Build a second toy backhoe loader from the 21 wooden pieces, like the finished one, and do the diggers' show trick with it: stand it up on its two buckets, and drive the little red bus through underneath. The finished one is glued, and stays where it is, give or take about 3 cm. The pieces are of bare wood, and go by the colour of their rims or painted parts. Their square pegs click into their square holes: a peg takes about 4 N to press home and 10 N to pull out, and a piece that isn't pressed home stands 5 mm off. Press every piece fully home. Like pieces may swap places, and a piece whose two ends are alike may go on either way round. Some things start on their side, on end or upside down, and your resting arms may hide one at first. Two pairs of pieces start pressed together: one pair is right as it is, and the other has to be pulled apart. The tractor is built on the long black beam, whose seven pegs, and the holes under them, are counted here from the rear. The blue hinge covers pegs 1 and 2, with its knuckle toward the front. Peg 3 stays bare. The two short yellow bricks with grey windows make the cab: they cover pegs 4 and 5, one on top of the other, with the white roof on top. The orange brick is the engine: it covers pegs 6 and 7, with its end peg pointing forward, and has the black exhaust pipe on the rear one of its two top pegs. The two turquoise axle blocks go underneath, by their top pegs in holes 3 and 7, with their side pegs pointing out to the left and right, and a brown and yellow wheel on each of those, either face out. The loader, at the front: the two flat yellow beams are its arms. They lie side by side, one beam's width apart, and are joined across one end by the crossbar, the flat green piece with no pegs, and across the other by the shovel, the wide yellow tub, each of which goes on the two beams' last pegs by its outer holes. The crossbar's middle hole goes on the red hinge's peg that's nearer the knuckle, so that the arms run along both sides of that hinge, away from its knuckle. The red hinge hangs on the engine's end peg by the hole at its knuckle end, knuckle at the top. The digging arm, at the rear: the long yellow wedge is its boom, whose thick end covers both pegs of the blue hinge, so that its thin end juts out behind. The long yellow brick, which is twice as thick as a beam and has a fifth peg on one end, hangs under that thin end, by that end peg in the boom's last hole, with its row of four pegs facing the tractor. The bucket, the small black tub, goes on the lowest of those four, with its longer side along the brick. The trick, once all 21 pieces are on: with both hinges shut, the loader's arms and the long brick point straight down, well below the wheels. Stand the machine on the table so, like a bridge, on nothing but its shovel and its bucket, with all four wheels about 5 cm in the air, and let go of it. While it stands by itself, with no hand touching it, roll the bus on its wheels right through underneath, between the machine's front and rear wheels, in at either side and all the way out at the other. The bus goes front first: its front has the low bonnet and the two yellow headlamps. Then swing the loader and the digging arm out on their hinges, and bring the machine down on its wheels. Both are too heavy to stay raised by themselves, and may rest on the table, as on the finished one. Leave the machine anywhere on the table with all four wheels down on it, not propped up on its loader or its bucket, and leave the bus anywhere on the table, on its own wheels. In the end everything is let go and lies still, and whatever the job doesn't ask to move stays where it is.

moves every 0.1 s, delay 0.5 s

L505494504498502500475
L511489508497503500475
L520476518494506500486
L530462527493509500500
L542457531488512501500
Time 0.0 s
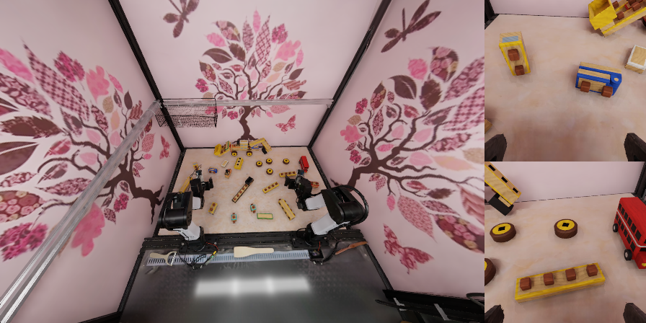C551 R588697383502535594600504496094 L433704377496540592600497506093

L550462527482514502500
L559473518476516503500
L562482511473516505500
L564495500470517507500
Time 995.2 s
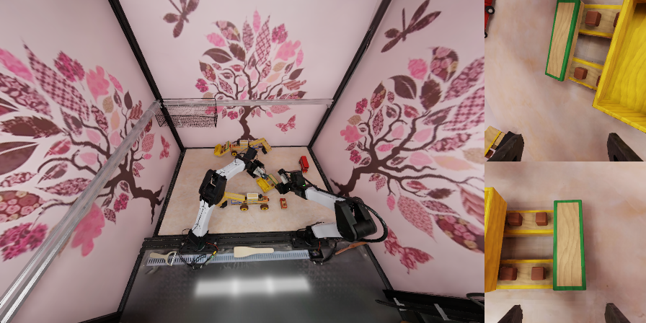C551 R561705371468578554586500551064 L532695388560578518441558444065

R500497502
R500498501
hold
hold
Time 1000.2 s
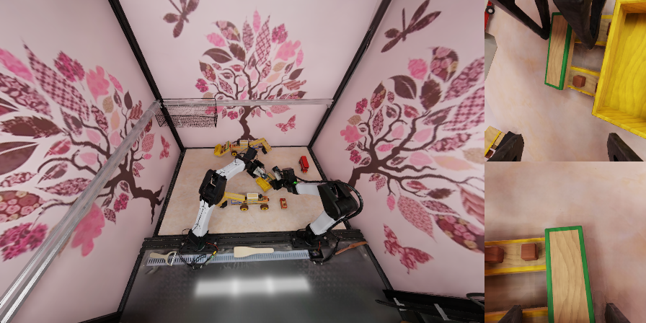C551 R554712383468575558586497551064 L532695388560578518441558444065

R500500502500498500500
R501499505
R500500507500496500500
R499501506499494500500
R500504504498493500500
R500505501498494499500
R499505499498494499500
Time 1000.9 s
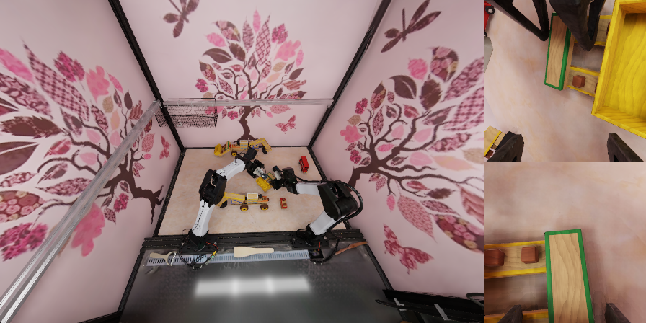C551 R554711384468574559586497551064 L532695388560578518441558444065

R499506497497494499500
R500506497497495500500
R501506497497497500500
R502506495497498500500
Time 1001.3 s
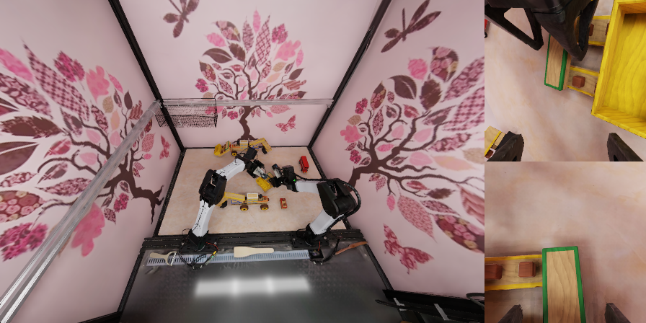C551 R553709387466573559584496554064 L532695388560578518441558444065

R502506495497498500500
R502506495497498500500
R502506495497498500500
R501506495497498500500
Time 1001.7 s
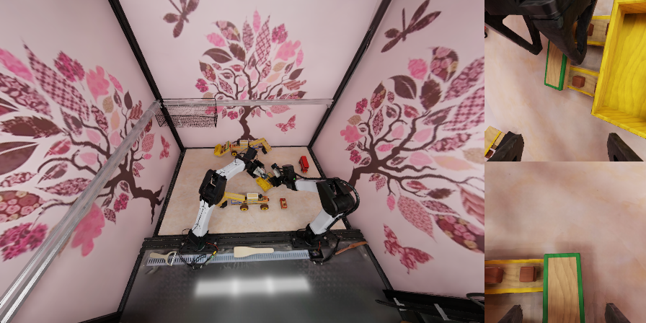C551 R553709388464573558583495556064 L532695388560578518441558444065

R501506495497498500500
R501505496
R502505497
R502505497
R502504497
R501504497
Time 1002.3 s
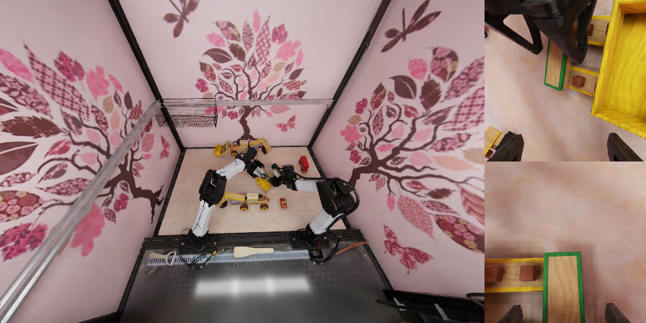C551 R553710387464573558582496556064 L532695388560578518441558444065

R501504497
R501504497
R501504497
R501504497
R501503498
R501503498
R500502499
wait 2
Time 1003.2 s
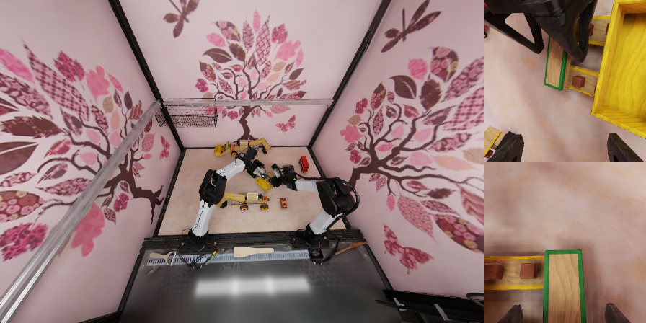C551 R553710387464574557582496557064 L532695388560578518441558444065

hold
hold
R500500500500500500460
R500500500500500500460
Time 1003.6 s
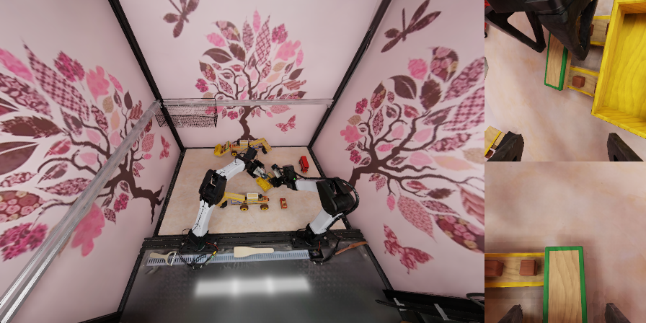C551 R553711387464574556582497557064 L532695388560578518441558444065

R500500500500500500460
R500500500500500500470
R500500500500500500470
R500500500500500500470
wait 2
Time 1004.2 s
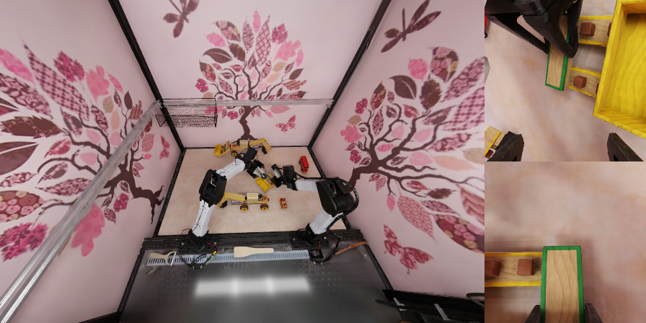C551 R553711387463574556582497558031 L532695388560578518441558444065

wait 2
R506520486493501497490
R512541473485502494490
R519558458478503490490
R525575443471504487490
R529584429465504484490
R533594417459504481490
R534591417459504480490
R534587419459504480490
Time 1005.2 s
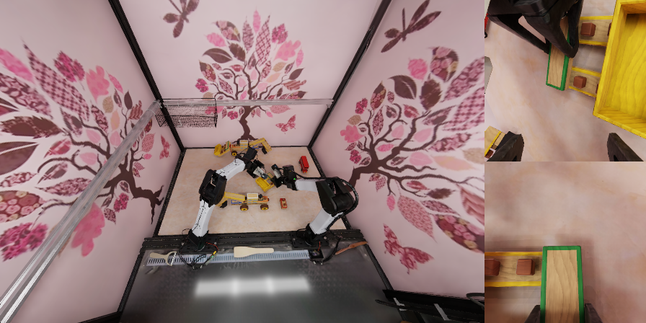C551 R553712387463575555582497558031 L532695388560578518441558444065

R534587419459504480490
R534587419460504480490
R536588418461504481490
R537588418463505482490
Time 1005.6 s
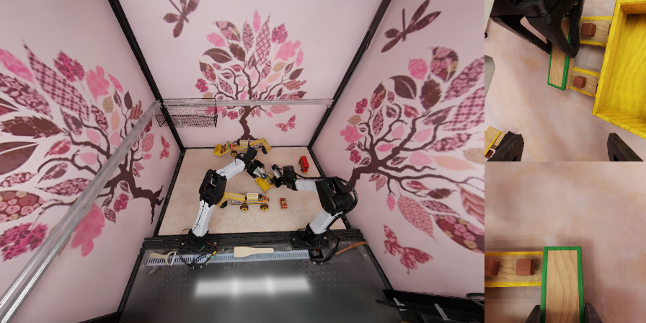C551 R553712387463574555582498558031 L532695388560578518441558444065

R537588418463505482490
R535586420463505482490
R525560441473503486490
R516535463483502491490
R508511483492501495490
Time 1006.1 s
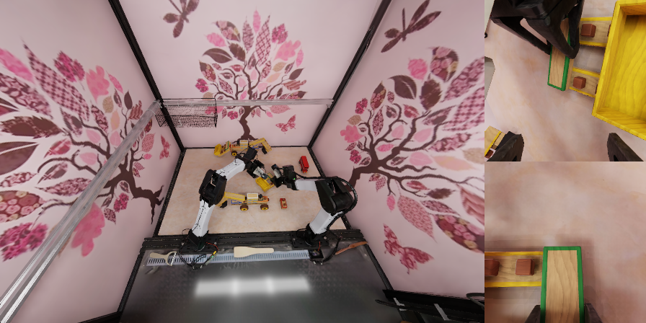C551 R553712387463575555582498558031 L532695388560578518441558444065

R500492501501500499490
R499493500
R501495499
R501496499
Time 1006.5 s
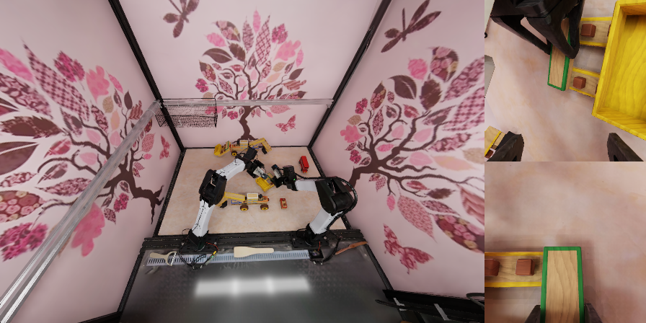C551 R553712387462574556582498558031 L532695388560578518441558444065

R502496499
R501496499
R501496499
R501496499
R502496499
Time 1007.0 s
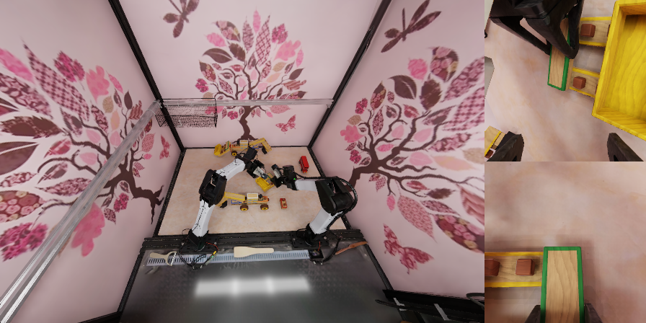C551 R553712387463574555582498558031 L532695388560578518441558444065

R501496499
R502496499
R502496499
R502496499
R501496499
R502496499 L502495495499499501500
R502496499 L505489489499497502500
R502485499 L510478479497494503500
R502475499 L514465471497490504500
R502461499 L516450459497485505500
R500448502 L517439453498480505500
R507444508502495499490 L513441446499475505500
R515446512500491496490 L508451443499471505500
R526459511495483493490 L499468441499467504500
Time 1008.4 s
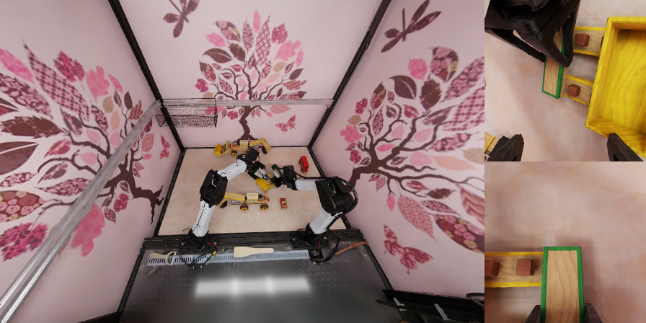C551 R553712386463575554582498558031 L534696384557580516440554441065

R533471507492475490490 L493479442501464503500
R530485490489466490490 L485496443504463500500
R525497474486460491490 L482505446506462496500
R513503451486457496490 L482519460508466493500
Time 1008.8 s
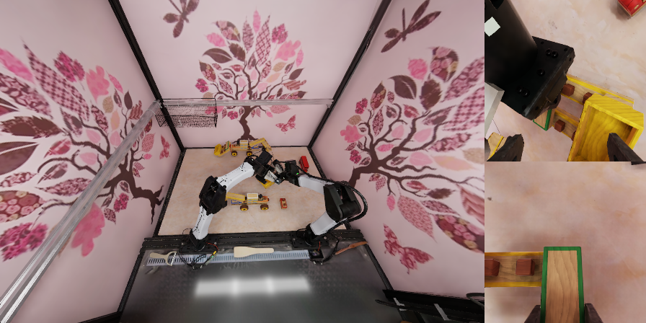C551 R555696389464576554580496560031 L545679364550584523447550432065

R504502440487457500490 L489523474510469489500
R495504430490460505490 L495522494510476489500
R490504427492463508490 L501518504509483489500
R485505424495468511490 L504508511508488490500
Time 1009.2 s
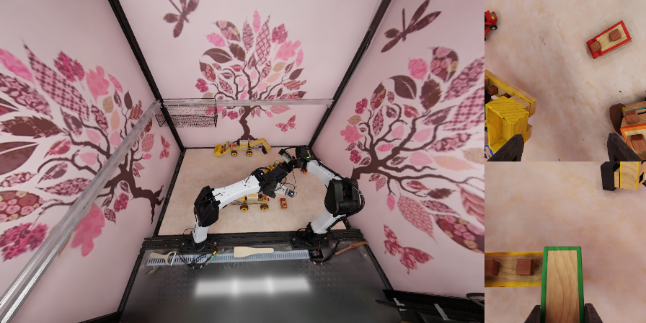C551 R568686395462582543565490575031 L545678339538586534464548420065

R482504420497472513490 L506504510506492491500
R478502419499477514490 L505500508505495494500
R476501423500480515490 L504498506504496496500
R477504433499484514490 L502498505504497497500
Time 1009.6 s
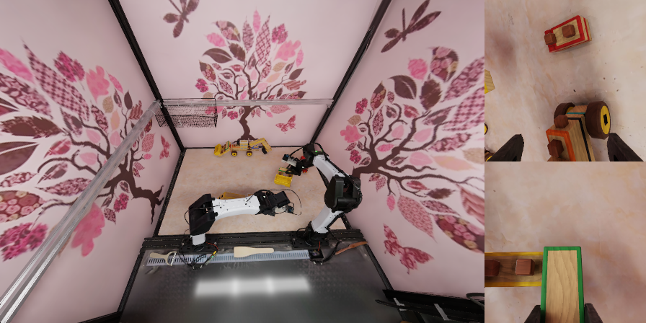C551 R571687380453586520533496594031 L541691328532583545481552417065

R478506441498487513490 L500498505504497498500
R483509456497492511490 L499499504504497499500
R487511466497495510490 L499499504504497499500
R491509478497497509490 L499499504503497499500
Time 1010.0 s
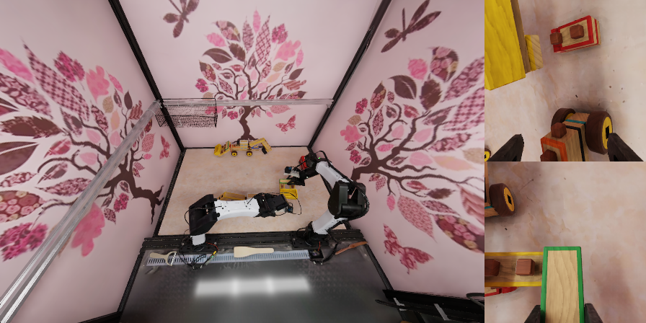C551 R568690358443582507509497600031 L542692330534580549487555418065

R492507484497498508490 L499499504503497499500
R493505488497499507490 L498499504503497500500
R493505487496500506490 L498499504503497500500
R494506487495500506490 L498499504503497500500
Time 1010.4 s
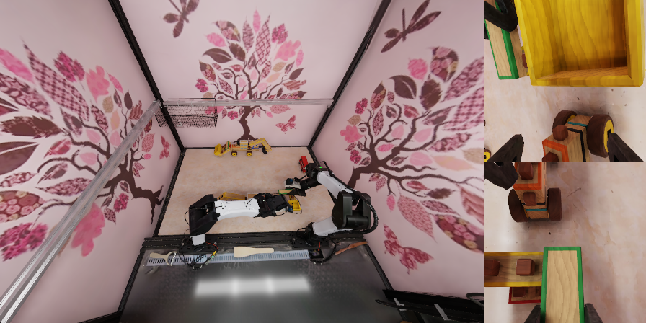C551 R565694345438578502499497600031 L543692330535580549488556418065

R494506487494501506490 L498499505503497500500
R494506487494501506490 L498499505503497500500
R494507486493501506490 L498499504503498500500
R494505486492501506490 L498499504503498500500
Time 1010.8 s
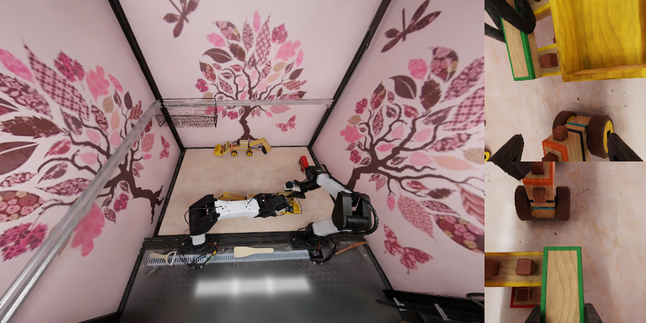C551 R565696344437577503497494600031 L543692330535580549489556418065

R494504486492501506490 L498499505503498500500
R494502486492501506490 L498499505503498500500
R493502486492501506490 L498499504503498500500
R493502485492501506490 L498499505503498500500
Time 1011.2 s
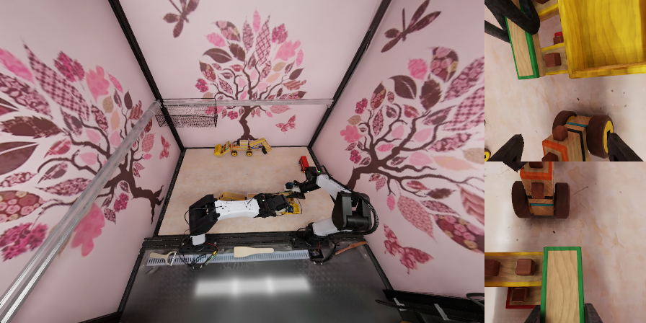C551 R565697344437577504496492600031 L543692330535580549489556418065

R493502485492501506490 L498499505503498500500
R493501485492501506490 L498499505503498500500
R493501485492501506490 L498499504503498500500
R493501485492501506490 L498499504503498500500
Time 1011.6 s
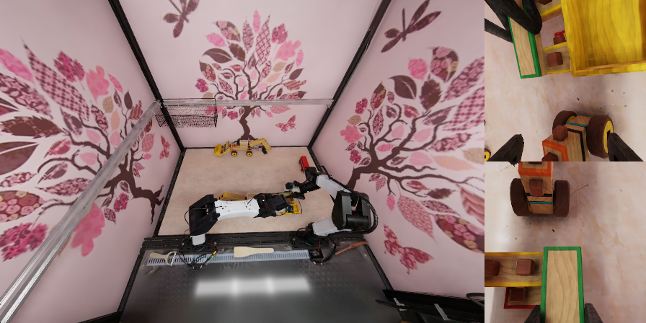C551 R565698344437577504496492600031 L543692330535579549489556418065

R493501485492501506490 L498499504503498500500
R493501485492501506490 L499499504503498500500
R494501486492500505490 L499499504503498500500
R496501489494500504490 L499500503503498500500
R497500493496500503490 L499500503502498500500
R498500494497500502490 L499500503
R499500495 L499500503
R499500495 L499500503
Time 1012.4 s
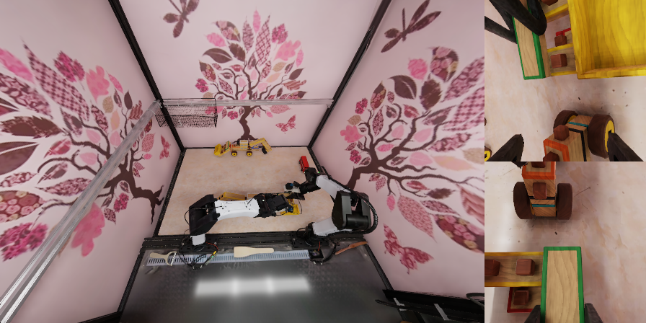C551 R564698342434575502497495600031 L543692330535579550489556418065

R499500495 L499500503
R499500495 L499500502
R499500496
R499500496
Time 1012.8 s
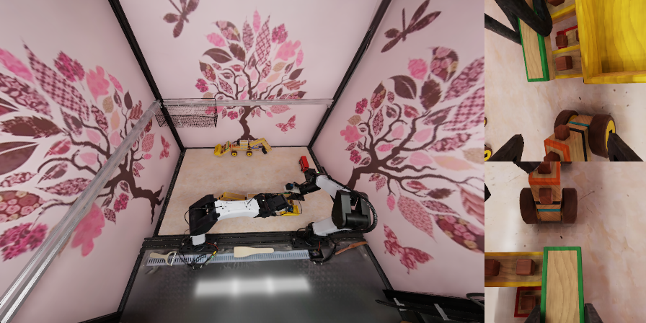C551 R564698342433574500497497600031 L543692330535579550489557418065

R499500496
R499500496
R499500496
R499500496
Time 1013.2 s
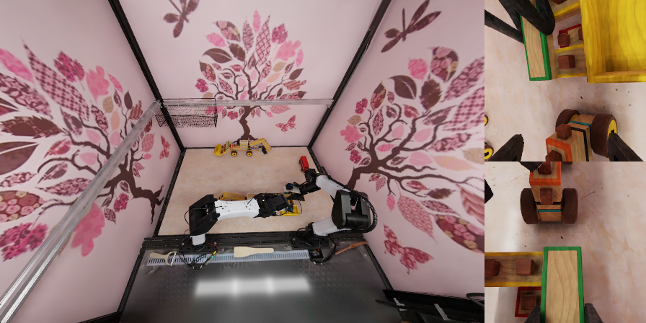C551 R564698342433574500497497600031 L542691331534579551490558419065

R500500497
hold
hold
hold
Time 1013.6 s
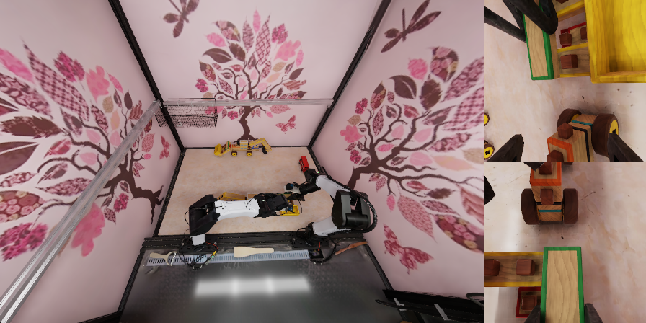C551 R564698341433574500497498600031 L542691331534578552491558419065

hold
R500504499
R501507499499501500490
R501509499
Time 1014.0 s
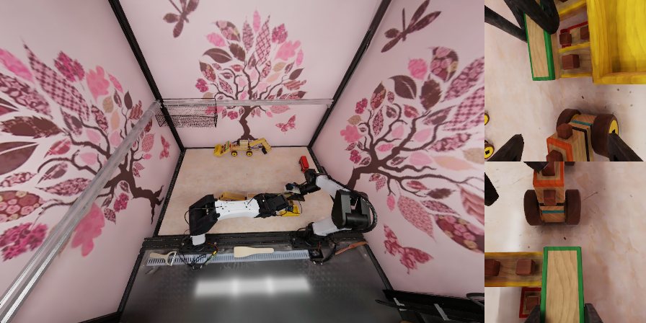C551 R564698341433574499497499600031 L542692331534578552491558419065

R501509502
R501508504
R501507505
R501506506
R501506505
R501504505
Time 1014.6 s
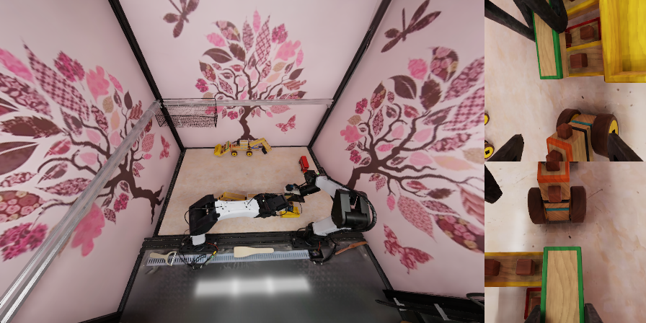C551 R564700339432574497497502600031 L542692331534578552491558419065

R501503504
R500501505
R500501504
R500501504
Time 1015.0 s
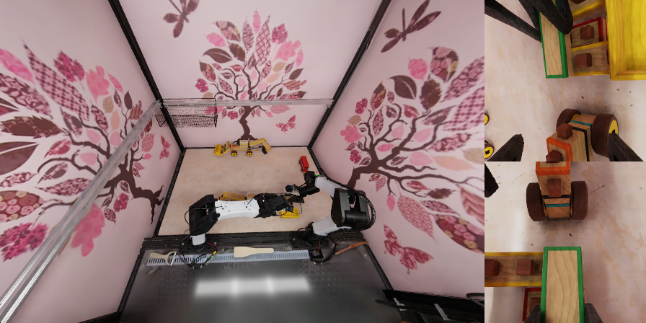C551 R564702339432574497498502600031 L542692331534578552491558419065

R500501504
R500501504
R500501504
R500501503
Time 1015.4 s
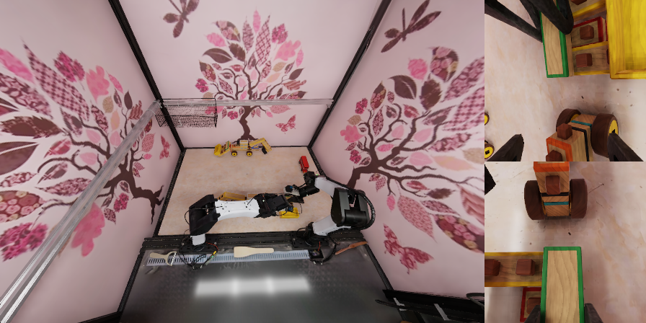C551 R564702340432574497498501600031 L542692331534578552490558419065

R500501503
R500500503
R500500503
R500500502
R500500502
R500500502
R500500502
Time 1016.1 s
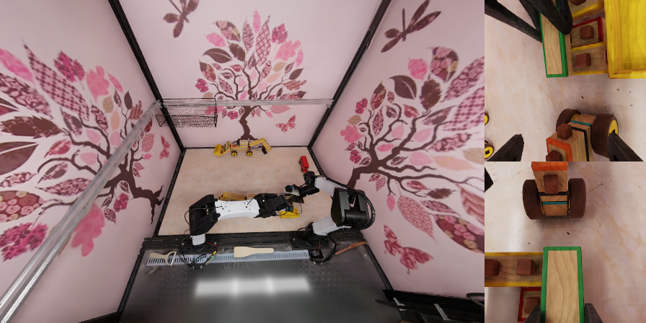C551 R564703340432574498498501600031 L542692331534578552490558419065

R500500502
R500500502
hold
hold
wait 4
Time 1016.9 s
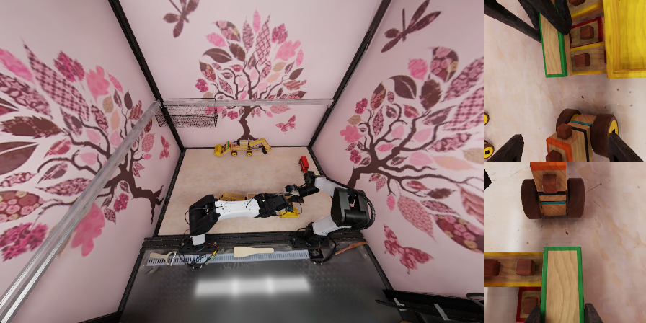C551 R564703340432574499498500600031 L542692331534578552490558419065

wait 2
R500502500
R500504500
R500505500
R500506500
R500506501
R500507500
R501508501
R501508500
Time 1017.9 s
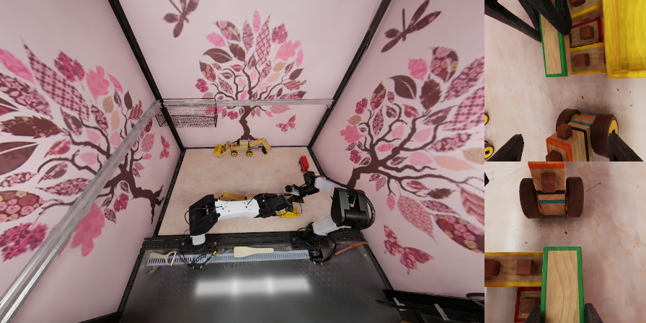C551 R564703340432574499498499600031 L542692331534578552490558419065

R500508501
R500508500
R501508500
R501506499
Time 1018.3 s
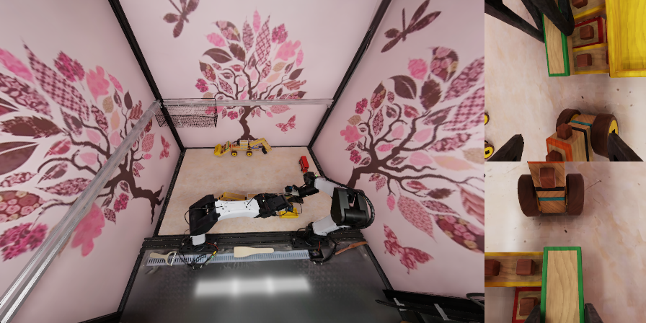C551 R564705340432574499498499600031 L542692331534578552490558419065

R501503500
R501503500
R501503500
R501503500
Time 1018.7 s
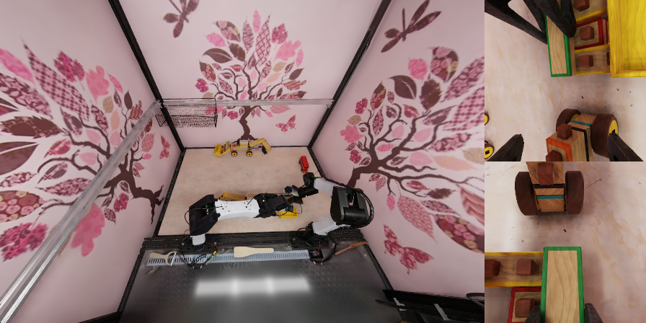C551 R564706340432573499498499600031 L542692331534578552490558419065

R502503500
R502503500
R501503500
R501503499
R501503499
R501503500
R501503499
R503509497498499496490
R505516494496498493490
R509522491495498490490
R514527488494498487490
R516528486493497485490
R518528485492497483490
R517528485493497484490
R517527485493497484490
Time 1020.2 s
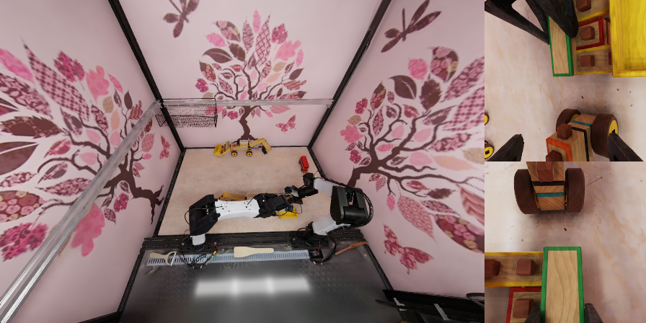C551 R564707341432573499498500600031 L542692331534578552490558419065

R507513493496498492490
R497499501500499501490
R498499500
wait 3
R499500500500499500514 L498492500
R499500500500499500505 L496484499
L491468496
L488451495
R505495501 L480428492501500497500
R510489501500500499500 L472414489502500496500
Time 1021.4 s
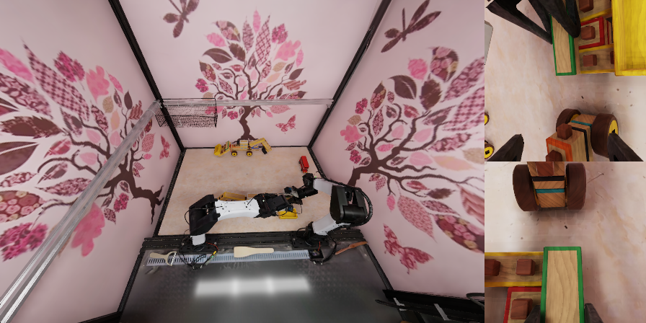C551 R564708340432574499498500600031 L542692331534578552490558419065

R518479502 L464418487501500497500
R523472502 L459429487
R525464499496504496500 L463462489
R524460492490507494500 L470488489500499503500
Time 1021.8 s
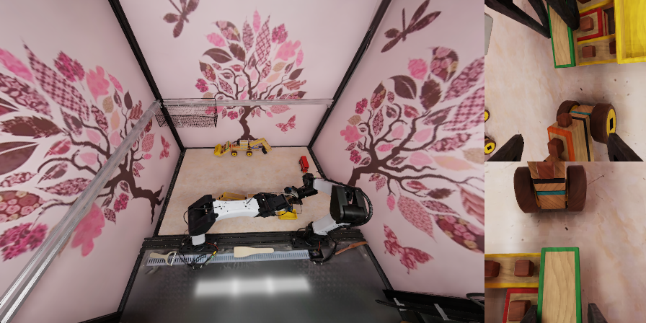C551 R564707340432573498498500600036 L540685329532580551489557419065

R514465485477517488500 L480505492500499503500
R505474480465526483500 L487512494500499503500
R499484477458537479500 L493505498
R499488480456543476500 L496496500
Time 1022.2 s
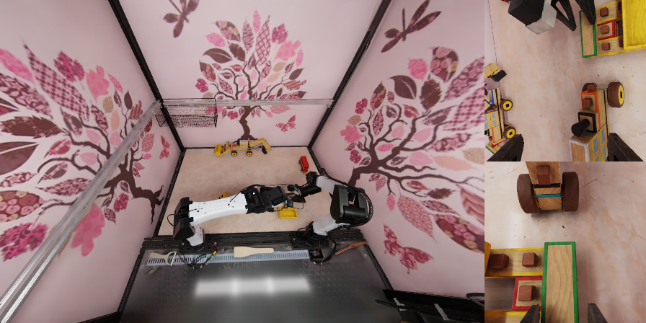C551 R568702342431572499500501600036 L533664326537577552491559420065

R503491484459551473500 L497491501501498497500
R506491489463555472500 L497491501501498497500
R507493492468559471500 L498491501501498497500
R508493495473562471500 L498491501502499497500
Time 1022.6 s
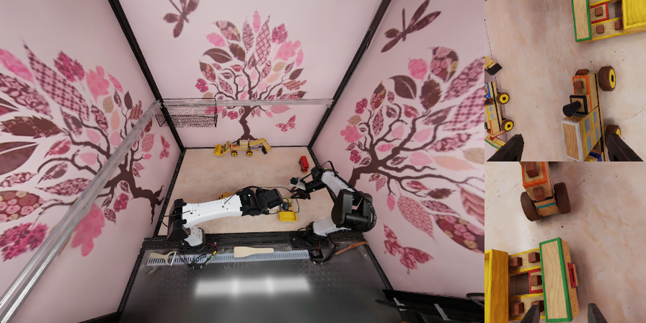C551 R569691341438578494520523595036 L528667323533580551488557419065

R509495499478565472500 L498491501502499497500
R510495502483567472500 L498491501502499497500
R510496505488569474500 L497491501501499497500
R509496508493570476500 L497492501501499497500
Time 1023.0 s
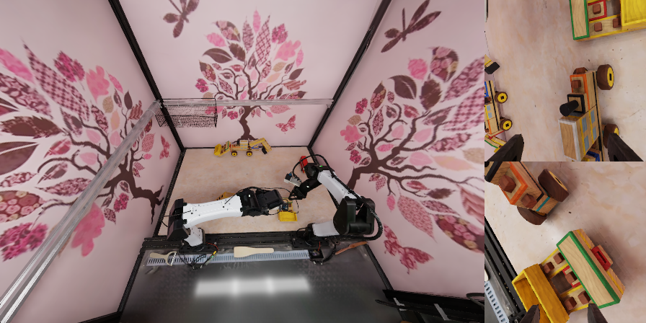C551 R567689338451586486559544568036 L528667323533580551488557419065

R509497511498571479500 L497492501
R508498515503572481500 L497491501501499497500
R507500517507573485500 L498491501501499497500
R507503517509574488500 L498491501501499497500
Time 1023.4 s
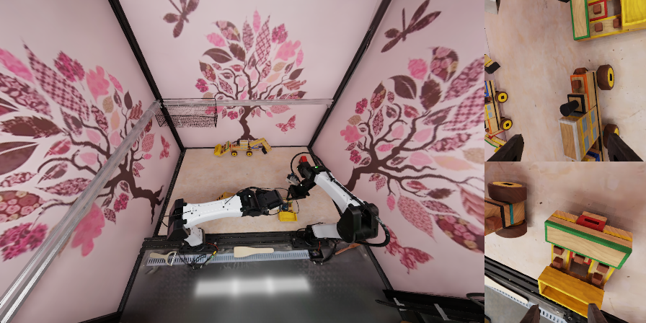C551 R568690336469594485595532504036 L528667323533579551488557419065

R507506517512572492500 L498490501501499497500
R507506519515570494500 L498491501501499497500
R507505520516559496500 L498490501501499497500
R506503521516550498500 L498491501501499497500
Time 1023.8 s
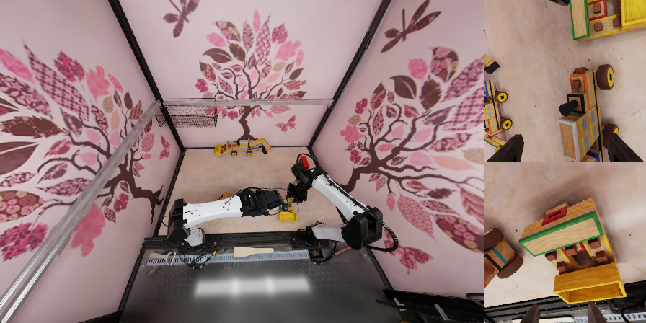C551 R569690335481598494583513445036 L528667323533579551488557419065

R507501521515538499500 L498491501501499497500
R507499519513528498500 L498490501501499497500
R507497518512519498500 L498491501501499497500
R507496516511512497500 L498491501501499497500
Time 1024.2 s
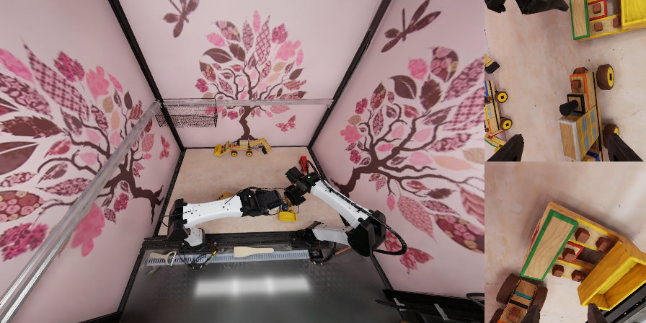C551 R570693333489599507537511408036 L528667323533579551488557419065

R507496514510507496500 L498491501501499497500
R507496513509505496500 L498490501501499497500
R507496512509504495500 L498490501501499497500
R507496512509504495500 L498491501501499497500
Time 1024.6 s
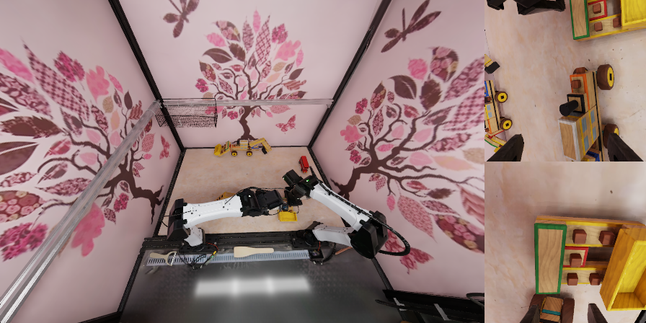C551 R571694334492599515508515402036 L528667323533579551488557419065

R507496512509503495500 L498491501501499497500
R507496512509503495500 L498491501501499497500
R507497510508503495500 L498491501501499497500
R505498507505503496500 L498491501501499497500
